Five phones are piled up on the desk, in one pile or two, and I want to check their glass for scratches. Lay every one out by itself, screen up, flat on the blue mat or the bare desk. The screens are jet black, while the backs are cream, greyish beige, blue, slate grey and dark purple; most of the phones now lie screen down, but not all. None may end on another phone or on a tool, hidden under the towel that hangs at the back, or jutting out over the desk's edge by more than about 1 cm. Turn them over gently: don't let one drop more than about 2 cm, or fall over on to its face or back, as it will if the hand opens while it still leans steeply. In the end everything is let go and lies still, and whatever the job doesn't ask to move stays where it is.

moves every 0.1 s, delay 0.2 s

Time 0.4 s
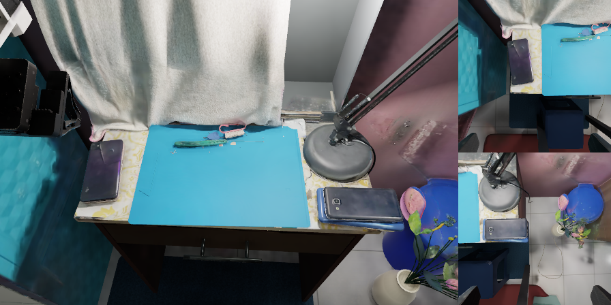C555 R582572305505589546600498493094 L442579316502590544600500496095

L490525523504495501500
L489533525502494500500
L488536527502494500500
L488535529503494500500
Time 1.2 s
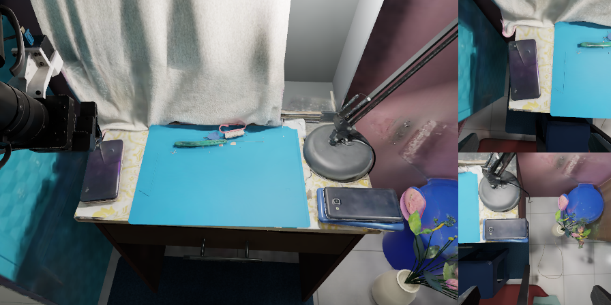C555 R582572305505589546600498493094 L438601328499590544600499503095

L488535528503495501500
L488536527503494500500
L488534525503494500500
L490530520503495500500
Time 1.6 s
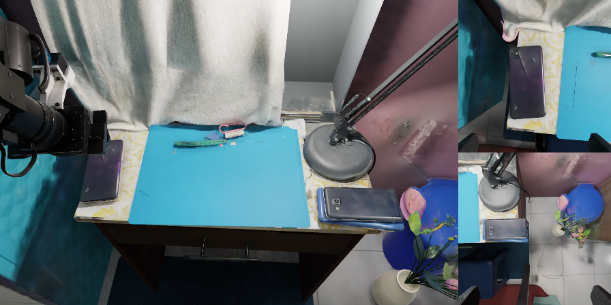C555 R582572305505589546600498493094 L436612334498590544600499506095

L491525516503496501500
L493521512503497501500
L494518509502497501500
L495515507
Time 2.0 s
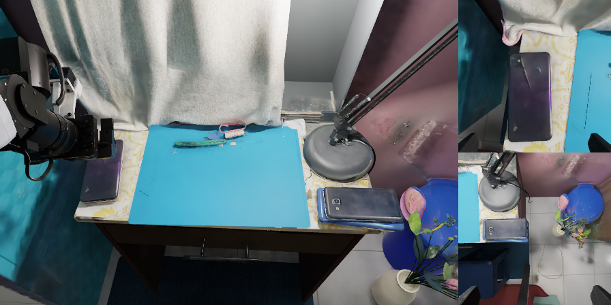C555 R582572305505589546600498493094 L434623340497589545600499509095

L496513505
L496512503
L497513501
L497514499
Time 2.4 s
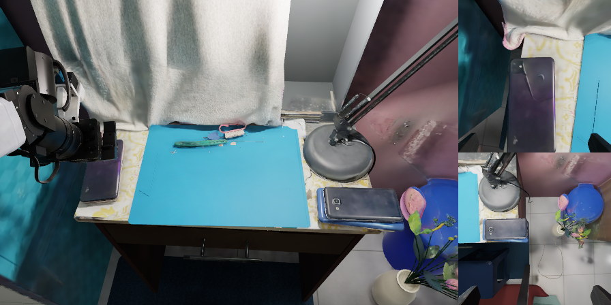C555 R582572305505589546600498493094 L433626342496588547599500510095

L497515499
L498512499
L497509500
L497506500
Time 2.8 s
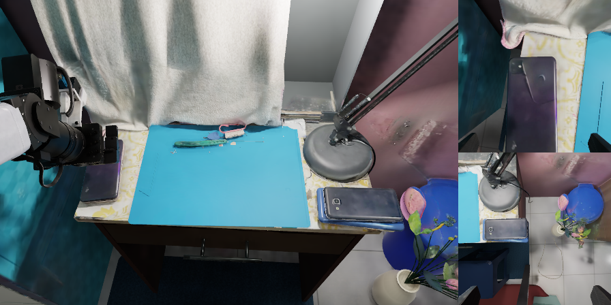C555 R582572305505589546600498493094 L433629342496588547599500510095

L498505499
L498505498
L498506498
L498506498
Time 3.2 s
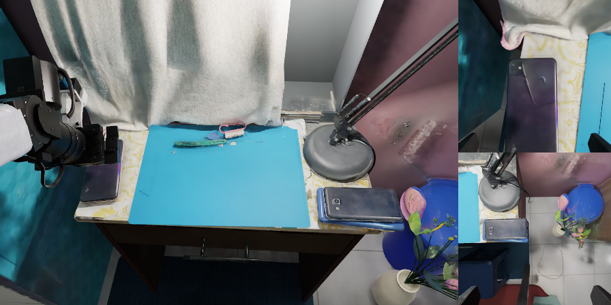C555 R582572305505589546600498493094 L433629342495588547599500510095

L498506498
L498506497
L498506497
L498505497
L498504498
L498504498
L498504498
L498504498
L498504498
L498504498
L499503498
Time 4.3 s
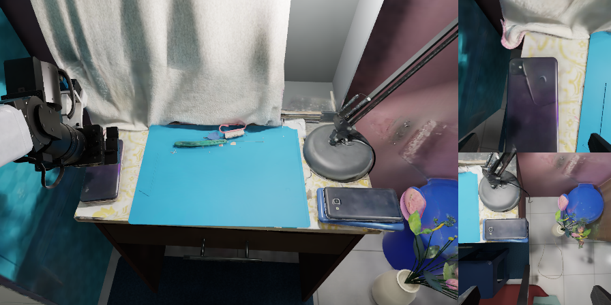C555 R582572305505589546600498493094 L432630342495588547599500511095

hold
hold
hold
hold
